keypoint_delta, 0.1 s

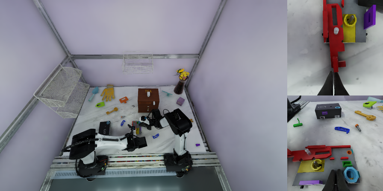R -26 880 376, -91 42 0, 0 0 100, 3. L -76 873 239, -1 91 41, 100 0 4, 2. Camera 904, 0 78 63, 100 0 0

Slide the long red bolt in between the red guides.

R505519490506513500507515491 L499499516495500501504500502
